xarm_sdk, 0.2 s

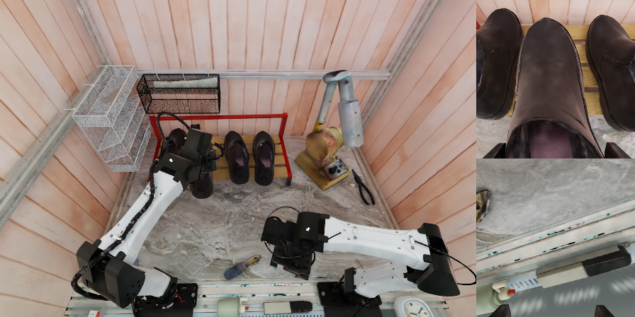R 48 -79 132, -16 7 -98, -37 -93 0, 61. L 369 196 282, 74 4 -67, 5 -100 -1, 70. Camera -120 78 871, 64 -2 -77, -1 -100 1
right.set_servo_cartesian([47.6, -79.5, 131.9, -179.9, 10.1, -22.0])
right.set_gripper_position(563)
left.set_servo_cartesian([369.2, 196.1, 282.1, -179.5, -47.7, 2.2])
left.set_gripper_position(650)

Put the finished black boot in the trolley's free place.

right.set_servo_cartesian([47.6, -79.6, 131.9, -179.9, 10.1, -22.0])
right.set_gripper_position(555)
left.set_servo_cartesian([409.4, 190.9, 269.4, -180.9, -47.4, 2.0])
left.set_gripper_position(275)
